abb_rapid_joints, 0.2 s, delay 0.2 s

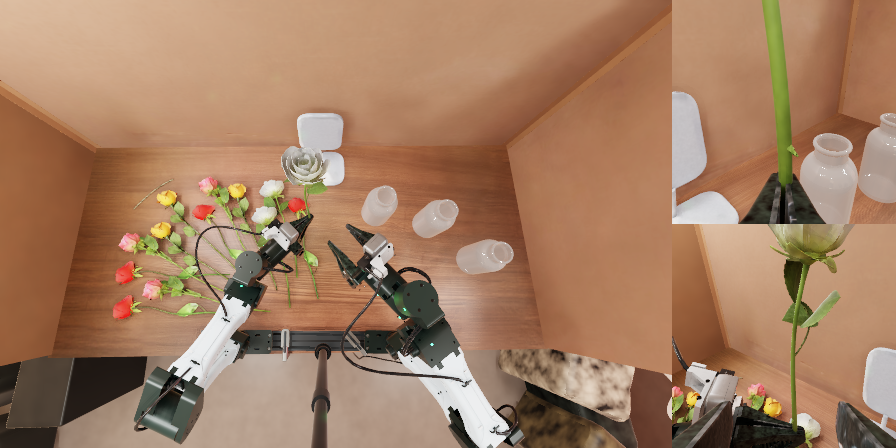R joints 35 55 64 -13 -11 5, 259 -42 445, 71 70 -4, 70 -71 -10, 51. L joints -24 71 32 42 21 -2, 334 32 307, 71 -70 4, -70 -72 0, 5. Camera 149 -7 998, 24 -4 -97, 1 -100 4
T_ROB_R: MoveAbsJ [34.6,55.0,64.2,-13.2,-11.0,4.5], vmax, fine, tool0;
T_ROB_R: g_MoveTo 51.0;
T_ROB_L: MoveAbsJ [-23.7,70.5,32.0,41.5,21.1,-2.4], vmax, fine, tool0;
T_ROB_L: g_MoveTo 4.7;

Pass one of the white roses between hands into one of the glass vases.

T_ROB_R: MoveAbsJ [38.6,70.2,62.2,8.3,-5.5,5.4], vmax, fine, tool0;
T_ROB_R: g_MoveTo 50.3;
T_ROB_L: MoveAbsJ [-23.7,70.5,32.0,41.5,20.8,-2.4], vmax, fine, tool0;
T_ROB_L: g_MoveTo 0.0;
